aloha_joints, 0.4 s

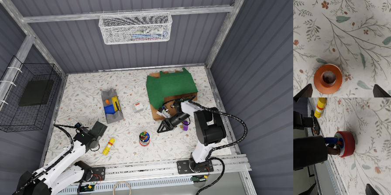R joints 10 103 55 -65 -57 -33, 198 -128 75, -35 79 -50, 31 -41 -86, 61. L joints -32 61 33 -51 -32 -73, 197 288 66, 41 37 -83, 69 -72 2, 79. Camera -87 -37 962, 51 -2 -86, -7 -100 -1
[-0.555, 1.063, 0.569, -0.887, -0.554, -1.274, 0.84, 0.174, 1.797, 0.962, -1.128, -0.993, -0.577, 0.65]

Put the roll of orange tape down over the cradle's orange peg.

[-0.558, 1.048, 0.527, -0.945, -0.511, -1.364, 0.85, 0.174, 1.797, 0.962, -1.128, -0.993, -0.577, 0.64]
